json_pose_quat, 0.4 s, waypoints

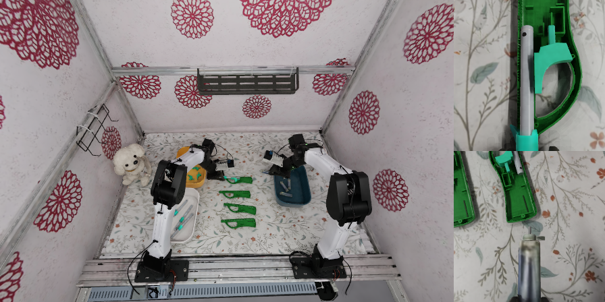R 385 -166 106, 15 57 -81, 96 -29 -3, 14. L 417 70 17, -3 -52 -85, -100 3 1, 27. Camera -121 56 880, 64 -1 -77, -2 -100 0
{"right": {"position": [0.385, -0.166, 0.106], "rotation": [0.194, -0.768, -0.561, -0.240], "gripper": 0.014}, "left": {"position": [0.417, 0.070, 0.017], "rotation": [0.200, 0.672, -0.689, 0.185], "gripper": 0.027}}

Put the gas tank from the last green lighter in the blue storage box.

{"right": {"position": [0.364, -0.226, 0.123], "rotation": [0.139, -0.846, -0.465, -0.222], "gripper": 0.000}, "left": {"position": [0.418, 0.070, 0.018], "rotation": [0.180, 0.679, -0.691, 0.170], "gripper": 0.028}}
